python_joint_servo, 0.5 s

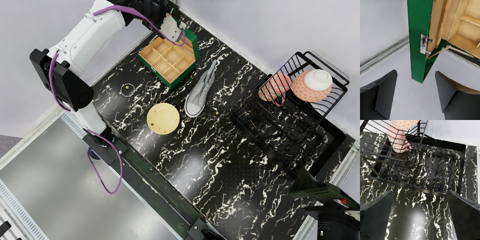R joints -3 62 73 -32 -14 -4, 335 -284 346, 92 19 -34, 20 -98 -2, 84. L joints 9 107 107 -47 8 97, 502 401 256, 68 -2 -73, -73 1 -68, 59. Camera 149 -5 763, 18 16 -97, 67 -74 0
right.servo_j([-0.054, 1.077, 1.277, -0.556, -0.244, -0.067])
right.gripper.move(0.084)
left.servo_j([0.156, 1.869, 1.859, -0.824, 0.136, 1.693])
left.gripper.move(0.059)

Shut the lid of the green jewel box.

left.servo_j([0.145, 1.891, 1.862, -0.825, 0.125, 1.714])
left.gripper.move(0.060)
